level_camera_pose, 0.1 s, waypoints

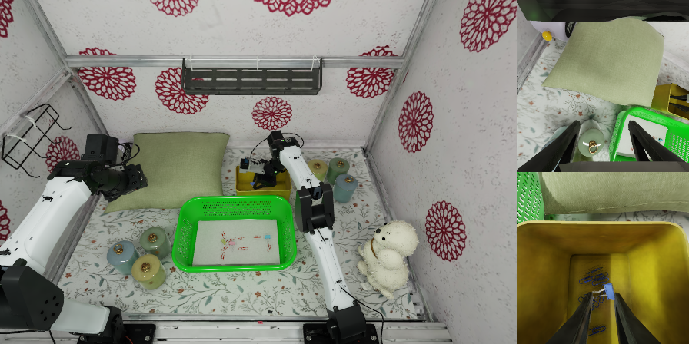R -6 803 655, -55 83 3, 0 -3 100, 30. L -370 628 505, 2 84 55, 91 -24 33, 70. Camera 861, 0 75 67, 100 -1 0
R498701414445583503500497600030 L408657376502584555591476533070

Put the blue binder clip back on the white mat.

R498699414444583504499495600025 L408657376502583555591476533070
